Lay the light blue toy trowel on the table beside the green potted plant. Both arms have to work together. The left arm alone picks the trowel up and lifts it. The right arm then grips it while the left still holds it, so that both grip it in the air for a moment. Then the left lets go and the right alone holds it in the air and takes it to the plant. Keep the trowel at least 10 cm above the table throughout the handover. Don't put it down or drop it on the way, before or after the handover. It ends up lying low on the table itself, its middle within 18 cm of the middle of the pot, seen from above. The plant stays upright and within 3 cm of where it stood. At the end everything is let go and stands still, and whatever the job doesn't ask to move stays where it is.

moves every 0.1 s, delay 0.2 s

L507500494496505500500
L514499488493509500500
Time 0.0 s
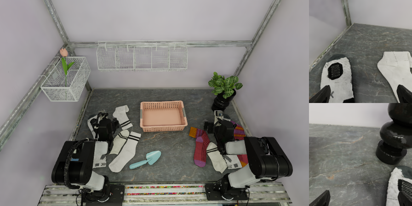C550 R589693380504539592600493498095 L420688376464538585593507536094

L527497477487518500493
L536497469482524501493
L544504463477529501492
L547512459472531502495
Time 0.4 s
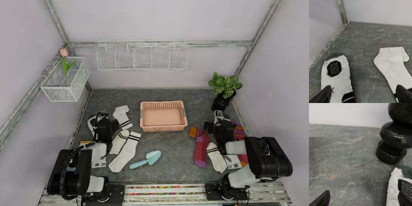C550 R589693380504539592600493498095 L423685373471542586596508528090

L548515458470532502493
L548510457471533503495
L548508455472533504493
L547507453472533505495
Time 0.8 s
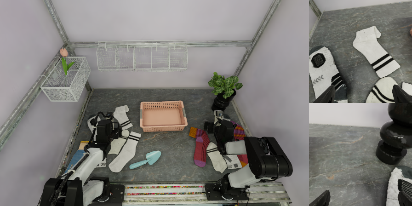C550 R589693380504539592600493498095 L436685362495560580599512497080

L546506452473532507492
L543505452474532508495
L541505452476531510493
L539505452476530512495
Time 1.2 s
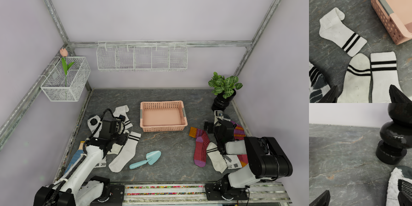C550 R589693380504539592600493498095 L451685351514578561592512462071

L538505452478530514492
L536503454479529515495
L532502456481528516493
L530501457482527517495
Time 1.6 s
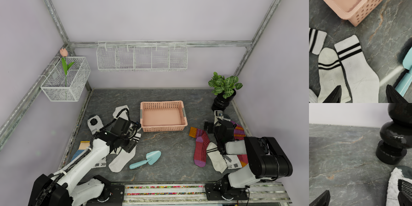C550 R589693380504539592600493498095 L467686338521591536572510431062

L526500460484525517494
L524500463485523516500
L514499472488517513500
L507499479491512510500
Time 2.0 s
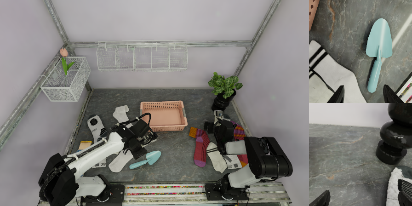C550 R589693380504539592600493498095 L480687326515598513546505411055

L499498487494506507500
L496497493496503505500
L496496496498502503500
L497496497499502502500
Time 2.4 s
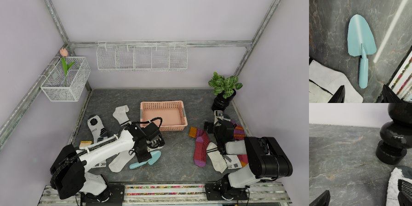C550 R589693380504539592600493498095 L484688320507600504535501406054

L498496498
L498496498
L498497498
L499498499
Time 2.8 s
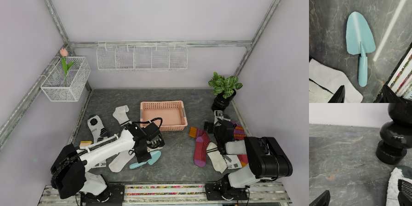C550 R589693380504539592600493498095 L483688320506600503534500406054

hold
hold
hold
hold
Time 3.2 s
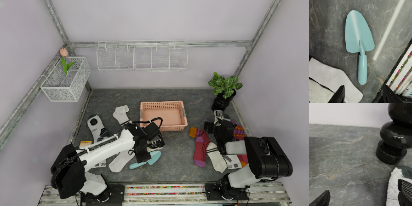C550 R589693380504539592600493498095 L483687319505600502533500406054

hold
L499514499499500504500
L497527498497500508500
L495546497495501513500
L491560496495500516500
L492558497497500512500
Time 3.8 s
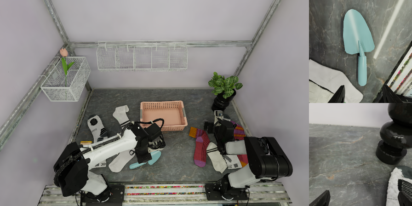C550 R589693380504539592600493498095 L484691319501600500531500405054

L495549499499499506500
L498532502
L500522503502498499500
L499514502
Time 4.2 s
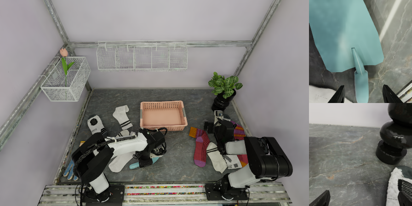C550 R589693380504539592600493498095 L482707318489599495529499404054

L497510500
L495508498
L493507496499498502500
L494506496499498502500
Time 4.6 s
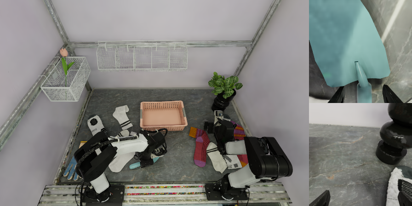C550 R589693380504539592600493498095 L483710319491600498529500404054

L496503498
L498501499
hold
hold
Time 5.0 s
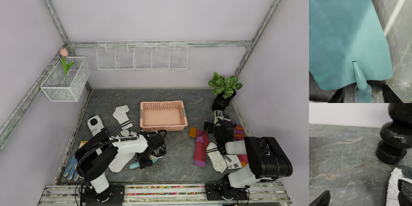C550 R589693380504539592600493498095 L482712318490599497531500405054

hold
hold
L500500500500500500460
L500500500500500500460
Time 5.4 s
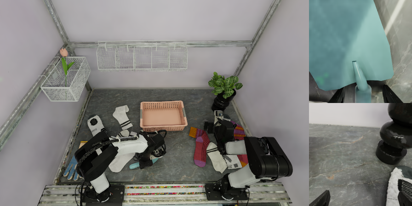C550 R589693380504539592600493498095 L482712318489599497531500405054

L500500500500500500465
L500500500500500500480
L500500500500500500480
L500500500500500500480
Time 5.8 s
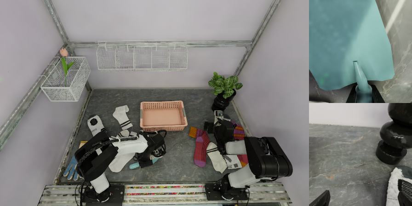C550 R589693380504539592600493498095 L482712318489599497531500405021

R494494493500499500500 L503485500500499500490
R488488487500497499500 L505470500499497500490
R479476475500495499500 L510446505499489499490
R472469466500494498500 L515427510500482496490
R467471461499494497500 L512432515500473495490
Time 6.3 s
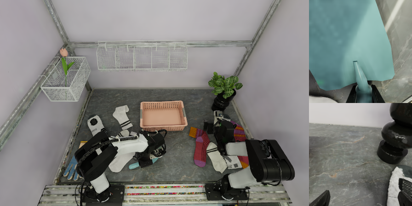C550 R587691378502539592600493500095 L482709318488599495533500406021

R466481458495494497500 L504446515498466495490
R465496458492494496494 L497462514495461497490
R465504458490495495494 L498467515495459496490
R462507461491495494491 L504467518496459495490
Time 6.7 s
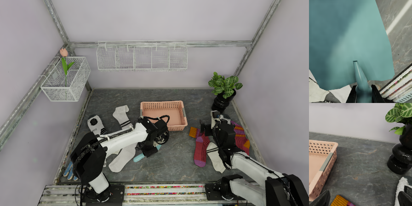C550 R573675368491532594599492512093 L487690326495600497556500417021

R462507464493495494494 L507469520496459494490
R462502469496496494491 L508472520497459494490
R462495473498497495493 L508475519497458494490
R460489476501497496490 L509478519498458494490
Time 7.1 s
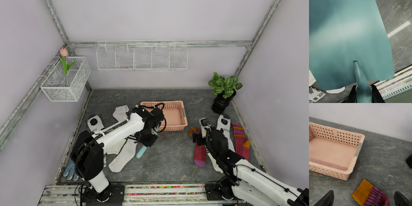C550 R556676354479539590595487528083 L487681333502600495584496446021

R460487478502497497493 L511480521499458493490
R460488478502497498490 L512483522501457493490
R459488478502497498493 L513485523502457493490
R457487477502496499490 L514487525503457494490
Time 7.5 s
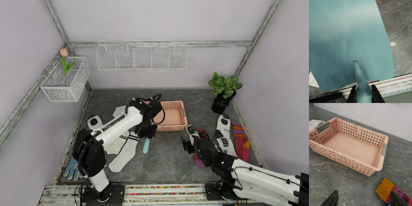C550 R539676344469542585590483541070 L489675340509600498598491483021

R456485478502496499494 L515488528504456494490
R458486480502496499492 L514489529505458494490
R460487481502496499494 L513489529506460494490
R472489487502498500495 L510490524506468495490
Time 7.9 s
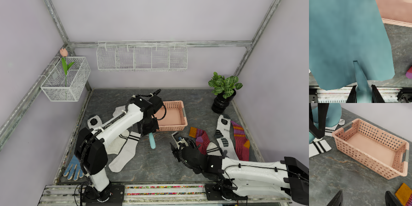C550 R522675335461544581583479551059 L492673345513599503596487524021

R481490491502500501500 L508491520505476496490
R493491498502502501500 L506492515504485497490
R498491501502503501500 L505493512504491498490
R501492502502503502500 L504493509504496499490
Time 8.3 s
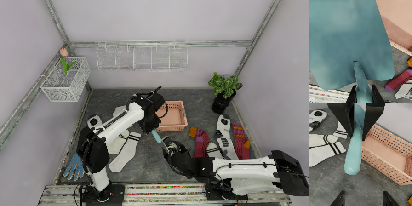C550 R512674329457544579579477556053 L494672349513599509585484551021

R501492502502503502500 L504493508504498499490
R500492502502503502500 L504493508503499499490
R500492502501503502500 L504493508503499499490
R500493502 L503495506
